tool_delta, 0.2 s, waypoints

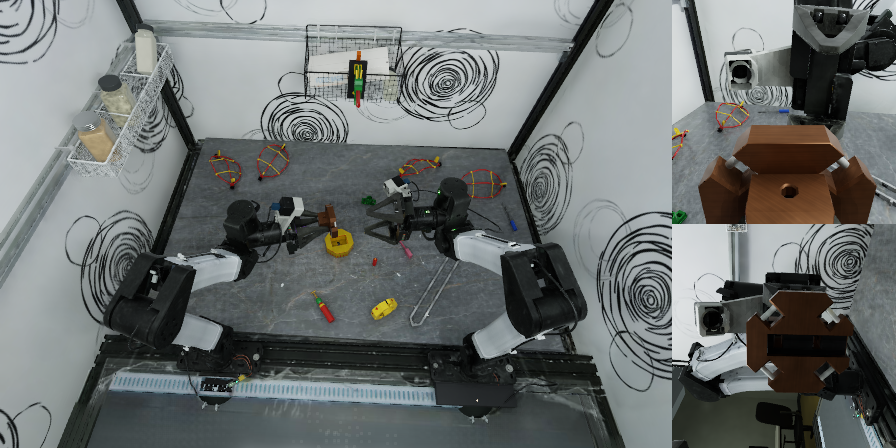R 89 685 458, -100 3 -5, 2 100 10, 89. L -25 699 461, 97 0 22, 22 4 -97, 31. Camera 930, 1 84 55, 100 -1 0

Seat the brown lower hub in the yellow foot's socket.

R500500500500500500501 L511500499500503505469
